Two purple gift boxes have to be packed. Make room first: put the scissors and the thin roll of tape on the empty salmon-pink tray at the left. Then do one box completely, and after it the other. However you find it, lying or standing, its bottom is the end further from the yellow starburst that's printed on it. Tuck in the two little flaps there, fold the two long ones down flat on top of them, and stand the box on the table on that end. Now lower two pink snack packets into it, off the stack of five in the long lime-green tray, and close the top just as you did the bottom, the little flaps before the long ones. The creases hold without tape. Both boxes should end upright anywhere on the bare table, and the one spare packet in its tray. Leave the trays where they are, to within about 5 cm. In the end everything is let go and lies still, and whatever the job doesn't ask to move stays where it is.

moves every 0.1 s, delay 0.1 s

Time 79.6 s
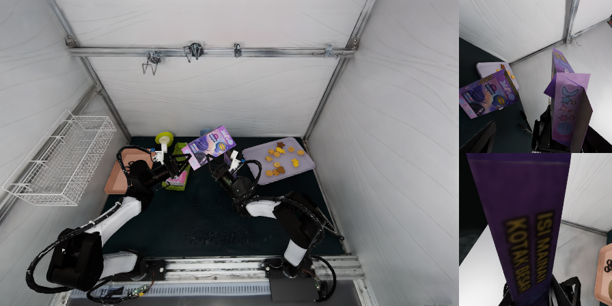C551 R482652370434464566489591539026 L465658371579499561525409466087

R501497499 L512511512496500501500
R501497499 L518506513497501501500
R500497499 L514501509
R499497497 L507501505
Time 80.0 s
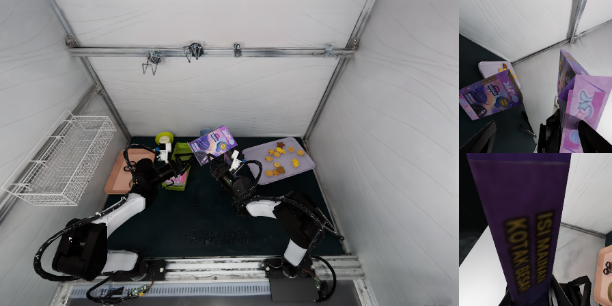C551 R483652371436464568490591539026 L467661374579501561525409468087

R496499495 L493505492498502501500
R495499495 L484509482497504501500
R495499495 L475511473494502501500
R497499497 L470512467491501501500
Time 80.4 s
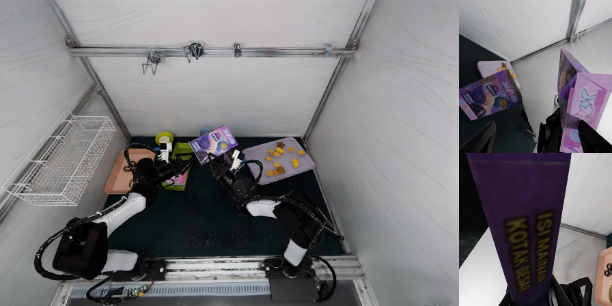C551 R483652371436463567489591540026 L467661373580501560525409468087

L479494462492499501500
R503500503 L488480459493499501500
R503500503 L502465459497501501500
R503500503 L509456463500501500500
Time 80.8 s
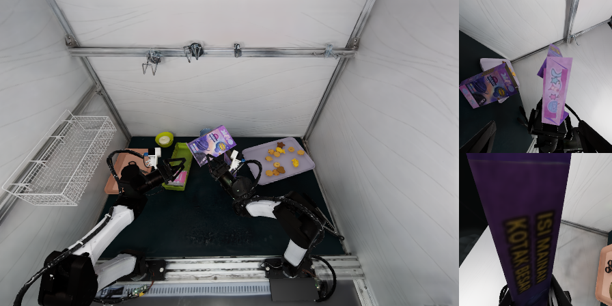C551 R482652370434463566489591540026 L460654362579501562525409469087

R503499502 L510472478
R502499502 L503492491496499501500
L497511502493498502500
L497514504493498502500
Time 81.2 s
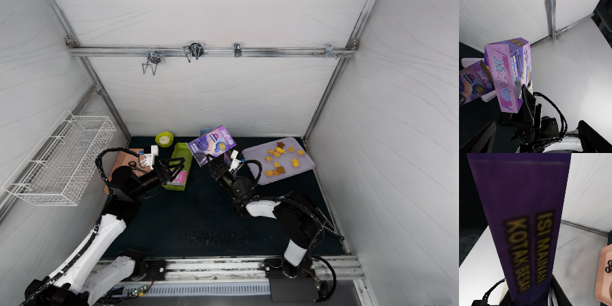C551 R482652370434463566489591540026 L464642354581497559523410463087

L497510503495499501500
L497507502497499501500
L498505501
L499504501
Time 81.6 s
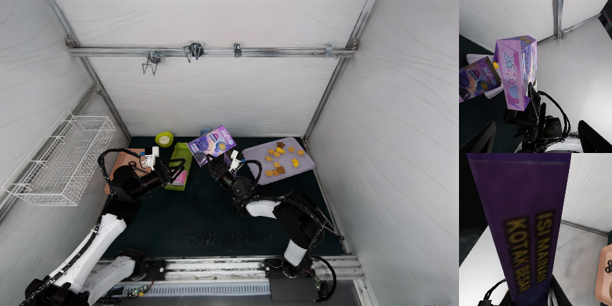C551 R482652370434463566489591540026 L464644354580500559525409467087

L499502501
L499501501
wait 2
R498503497502500498500 L500506499499501503500
R496506495504500496500 L502512498498503506500
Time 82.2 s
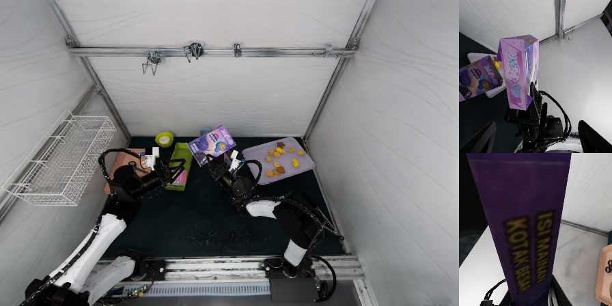C551 R482652370434463566488591540026 L464645354580501560525409468087

R493514491508500490500 L504518496499506512495
R490524489510500485500 L506520494500509516495
R486537486512500479500 L507517492504512520490
R482548484512499474500 L508516490507513522491
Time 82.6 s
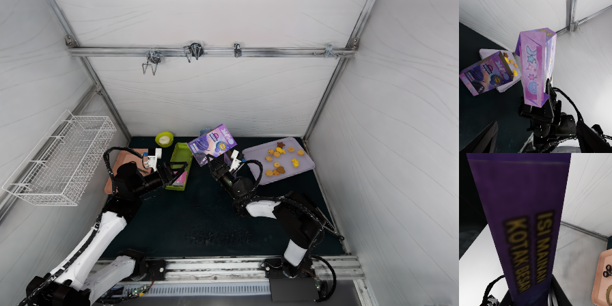C551 R482652369434461564494588547026 L464651354581512557534411469082

R479553482513499472500 L507515489508515523490
R480552480514499472500 L507515487509515523492
R481552479515499472500 L507514486509517523490
R482552479515499472500 L506513485510517522492
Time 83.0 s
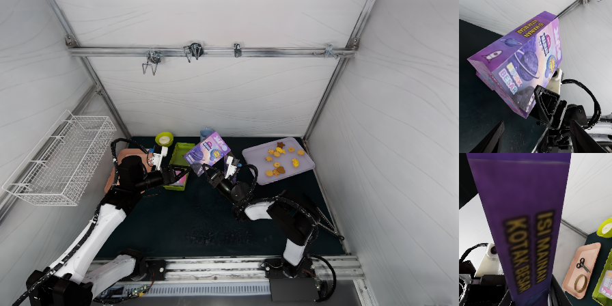C551 R477663365426470561513581556026 L465654354583526550549424458068

R483552480516499472500 L506511484510518522490
R484551480516499472500 L505510483510519522493
R486552480516499472500 L505509483510520522490
R486552480516499472500 L505509482510520521493
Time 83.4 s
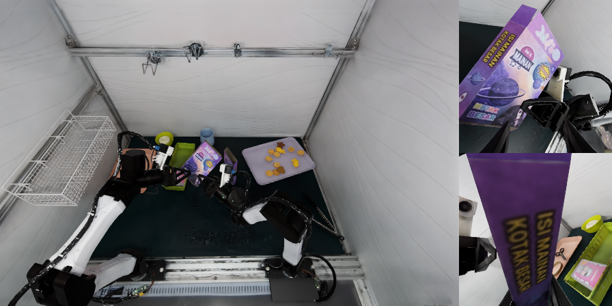C551 R473674360421480557531567567026 L465656352582539542558441444055

R487554481516499472500 L504510482510520521490
R487556482516499472500 L502511482510520522493
R489558484515499471500 L500510484510520522490
R491557485515499471500 L499511484510520522493
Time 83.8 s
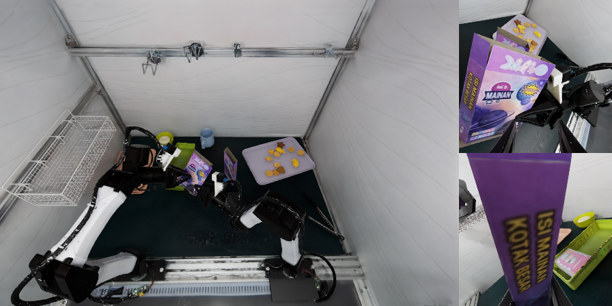C551 R468685355417490554544547576026 L466658350579552533557460428043

R492557486515499471500 L497511484509520522490
R493559488515500471500 L497512484508520521493
R494559490514500472500 L496511485508521521490
R495555492514500474500 L495512485507521521493
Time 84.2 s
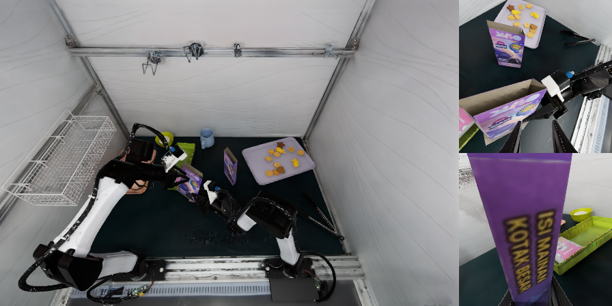C551 R465696351415501552551524583026 L465659348572564526549480415030

R496547494512500480500 L494513486507522521490
R496539495510500485500 L494513486507522521494
R497533496508500490500 L493514487506522521490
R498527497506499494500 L492514489506522520493
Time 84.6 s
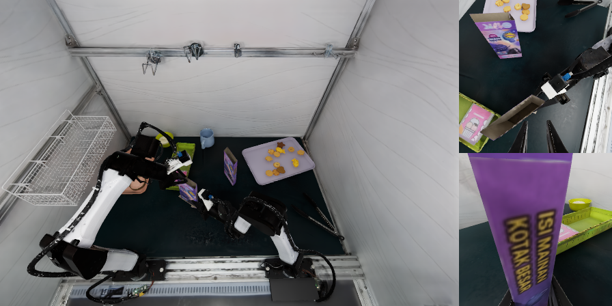C551 R463709350416511553553506584026 L463662347562576520533497406018

R498525497505499497500 L491515491505522520492
R499524497503499498500 L490515492505522520495
R500527497501500498500 L491516494505522520495
R501529496500500497500 L490516495505522520500
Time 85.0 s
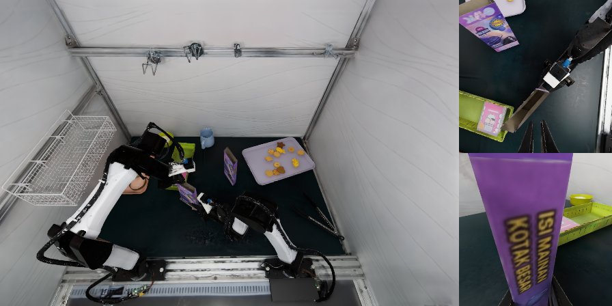C551 R463716350416512553553501585026 L461666347550585515513510401006

R500523496 L490517497505522520495
R501516496 L490517499504522520500
R500509496 L490518502504522521500
R500508496 L490519504504522521500
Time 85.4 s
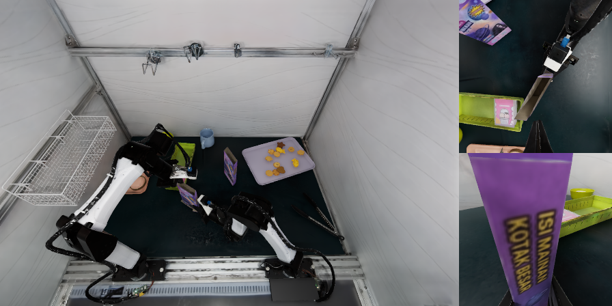C551 R463720350416514553553501584026 L458671348536593513490517402000

R500509496 L490520506504521520500
R501510495 L491519506503519518505
R501510496 L493515505502515515500
R502507497 L495513504501513512500
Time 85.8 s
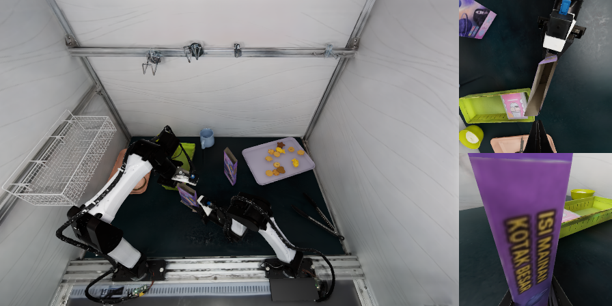C551 R463721350416513553553501585026 L455676352520597512468519407000

R501506498 L497511503501511509500
R501506498 L499509502501510508500
R501506498 L500510501500509507500
R502506498 L501511499499507506500
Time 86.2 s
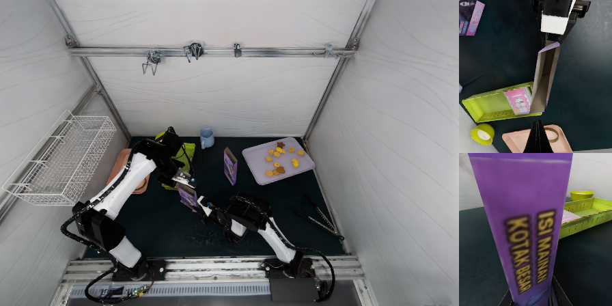C551 R463721350416512553554500584026 L453679355513598514457518412000

R501506498 L502513497497507505500
R501506498 L503514495496507505500
R501506498 L503514493495506504500
R501506498 L503512492495504503500
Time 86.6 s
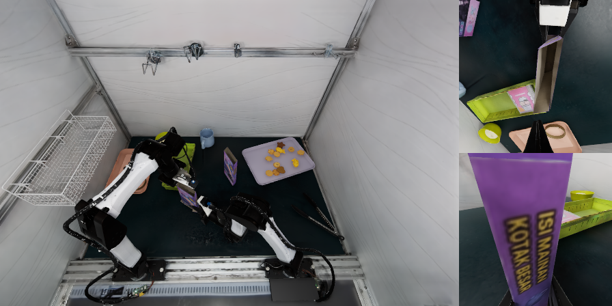C551 R463721350416512553554500584026 L452680356509598516451518415000

R501506498 L503509492495503502500
R501506498 L503508492495502502500
R501505499 L503508491495501502500
R501505499 L503507491495501501500
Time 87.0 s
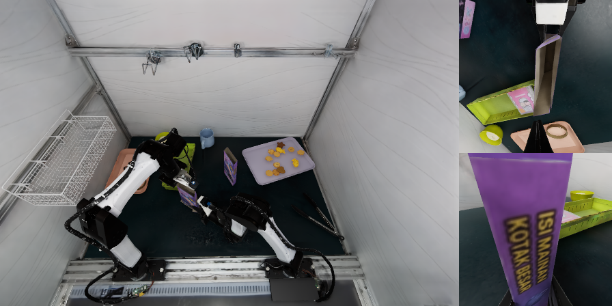C551 R463721350416512553554500584026 L453682356508599515449517416000

R501505499 L502505492496501501500
R502505499 L500504494497500501500
R502505499 L499503494497500500500
R501505499 L500503495
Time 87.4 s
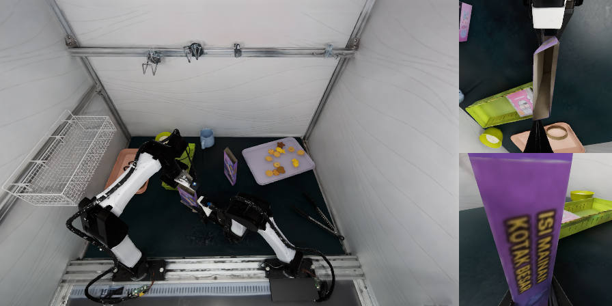C551 R463721349416512553554500584026 L453683355508599513447515416000

R501505500 L500501497
R501505500
R501505500
R501505500
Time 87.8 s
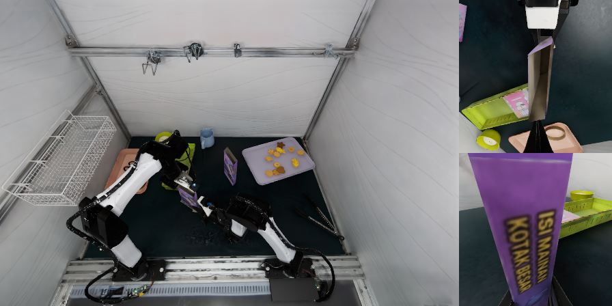C551 R463721349416512553554500584026 L453683354507599511447514416000

R501505500
R501505500
R501505500
R501505500
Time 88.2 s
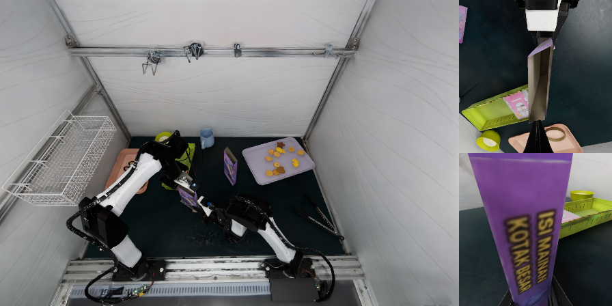C551 R463721349416512553554500584026 L453683354508599511447514416000

R501504500
R501502500 L504503502502500500500
R501500500 L508506502503501500500
L512510501503502500500
L514511500504502500500
L511510501504502500500
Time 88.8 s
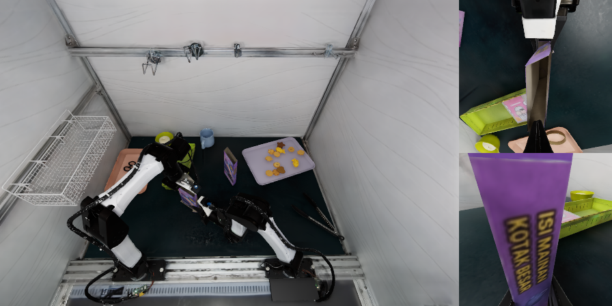C551 R463721349416512553554500584026 L455686353508599510446513417000

L508510501504501500500
L505508503505500500500
L503508503505500500500
L502506503505500500500
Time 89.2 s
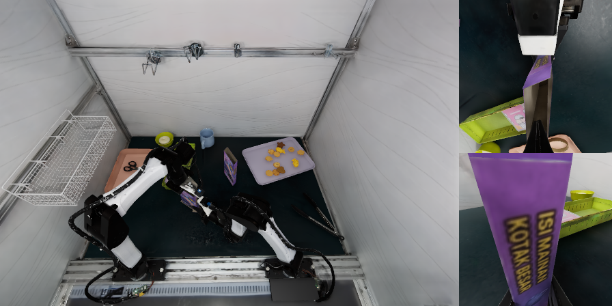C551 R463721349416513553554500584026 L458691352508599509445512418000

L500505502505500500500
L497500498505500500500
L494497495505500500500
L493493493505500500500
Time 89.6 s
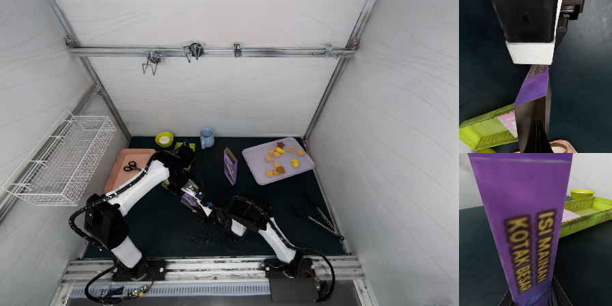C551 R463721349416513553554500584026 L458695351507599508444511417000

L493491493505500500500
L497492499505500500500
L501493505504500500500
L503494510504500500500
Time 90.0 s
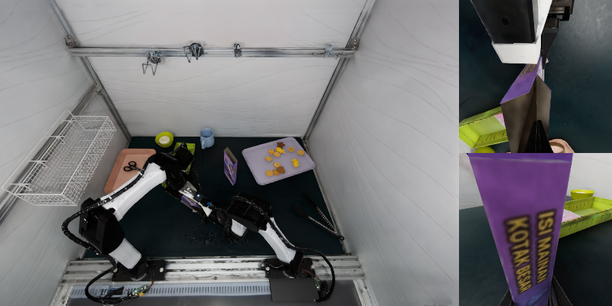C551 R463721349416513553554500584026 L457694349508599509445512418000

L506494513504500501500
L508495516504500501500
L508497516503500501500
L506498514
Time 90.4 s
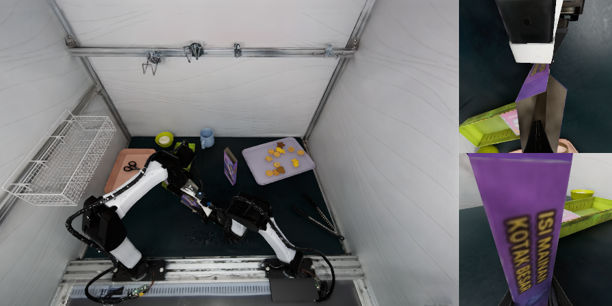C551 R463721349416513553554500584026 L459693351509599510445513418000

L506497514
L504493511501500502500
L502490509
L499484507
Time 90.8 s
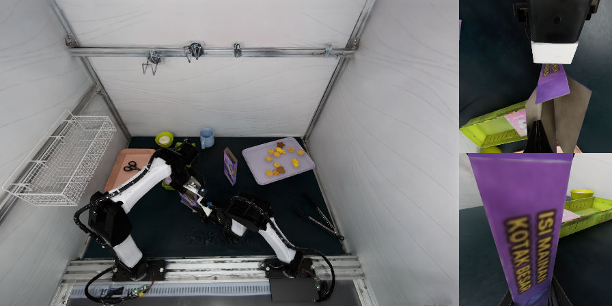C551 R463721349416513553554500584026 L461693355508599510445513418000

L496479505
L490479510500498501514
L486481515500496500509
L476487523499493499522
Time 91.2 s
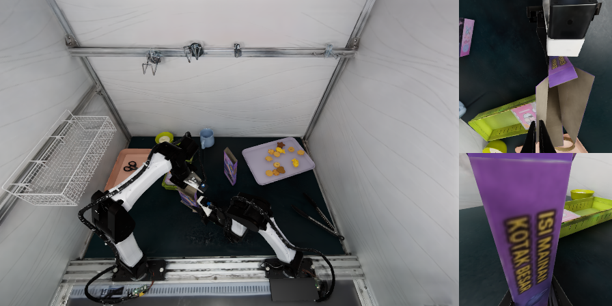C551 R463721349416513553554500584026 L461687357509599511446514417008

L470491528498492498515
L473494525499493497510
L476498526498493496520
L478501528498493495520
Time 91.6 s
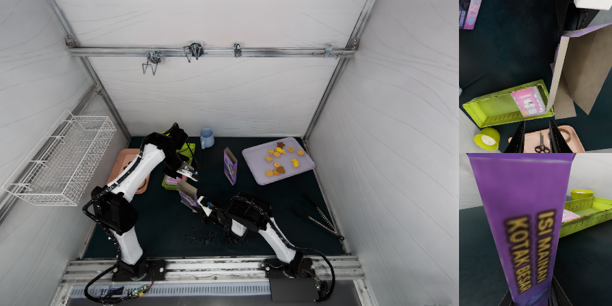C551 R463721349416513553554500584026 L452684366510599511456514412030

L482502527498494495511
L482509528497493494520
L484515528496493493520
L487515527497493493511
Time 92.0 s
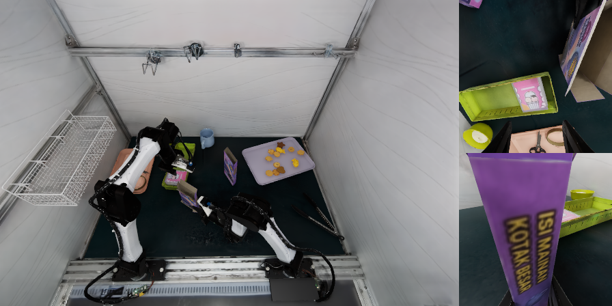C551 R463721349416513553554500584026 L446687375514599509465513407059

L490522527496492493517
L495526527496491492517
L498528530496490492509
L501530527496489493507
